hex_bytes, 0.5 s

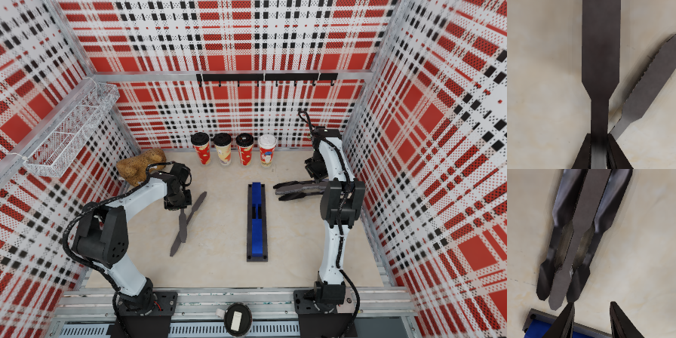R 261 737 565, 8 100 3, 46 -1 -89, 34. L -310 807 476, -10 97 22, 97 5 23, 14. Camera 883, 0 76 64, 100 1 0

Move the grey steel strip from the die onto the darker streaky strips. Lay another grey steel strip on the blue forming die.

7FC80080A7F97F77FFA027EE8607CA767814944FFF
